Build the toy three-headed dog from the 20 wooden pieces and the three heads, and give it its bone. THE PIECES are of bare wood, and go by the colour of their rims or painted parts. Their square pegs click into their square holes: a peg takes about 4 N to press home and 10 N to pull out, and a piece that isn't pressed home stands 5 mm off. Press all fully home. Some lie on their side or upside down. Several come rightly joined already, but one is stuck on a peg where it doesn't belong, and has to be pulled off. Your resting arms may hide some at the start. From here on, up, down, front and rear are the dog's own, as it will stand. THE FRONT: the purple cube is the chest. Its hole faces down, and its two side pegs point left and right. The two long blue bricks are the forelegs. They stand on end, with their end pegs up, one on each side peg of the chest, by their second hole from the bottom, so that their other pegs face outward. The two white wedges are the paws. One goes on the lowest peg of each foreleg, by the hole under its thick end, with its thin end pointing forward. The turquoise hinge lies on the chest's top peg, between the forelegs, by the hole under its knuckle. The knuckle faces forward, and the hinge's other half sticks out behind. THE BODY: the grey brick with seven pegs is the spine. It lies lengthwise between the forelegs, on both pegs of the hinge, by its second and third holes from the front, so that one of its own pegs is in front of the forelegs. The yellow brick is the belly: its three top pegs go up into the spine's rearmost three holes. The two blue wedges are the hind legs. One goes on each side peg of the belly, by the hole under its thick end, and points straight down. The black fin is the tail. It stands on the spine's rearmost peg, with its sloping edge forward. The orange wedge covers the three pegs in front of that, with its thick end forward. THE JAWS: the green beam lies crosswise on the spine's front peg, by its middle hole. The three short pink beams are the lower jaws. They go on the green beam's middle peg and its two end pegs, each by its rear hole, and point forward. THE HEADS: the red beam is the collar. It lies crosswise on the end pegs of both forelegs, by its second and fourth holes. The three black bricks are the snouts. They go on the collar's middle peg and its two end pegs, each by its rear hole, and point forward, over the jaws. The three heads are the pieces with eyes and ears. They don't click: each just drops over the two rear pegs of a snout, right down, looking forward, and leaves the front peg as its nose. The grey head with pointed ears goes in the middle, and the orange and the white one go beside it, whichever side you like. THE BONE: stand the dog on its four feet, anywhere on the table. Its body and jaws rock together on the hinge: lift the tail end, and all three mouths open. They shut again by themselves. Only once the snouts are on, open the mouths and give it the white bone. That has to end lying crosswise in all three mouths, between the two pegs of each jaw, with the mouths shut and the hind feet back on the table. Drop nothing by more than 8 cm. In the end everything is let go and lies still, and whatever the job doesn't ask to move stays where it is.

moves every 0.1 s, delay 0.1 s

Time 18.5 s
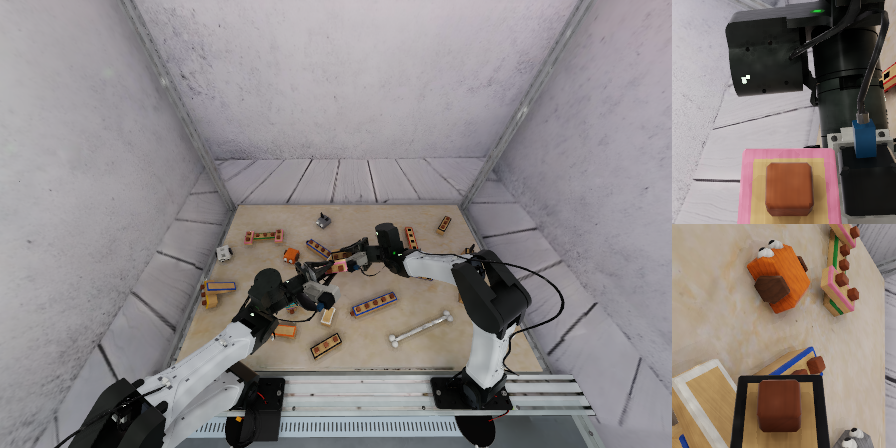C549 R504668359414543529480421558031 L498636327583506556521589459031

L500498499
hold
R500498501
R500498501
R500498501
R500498501
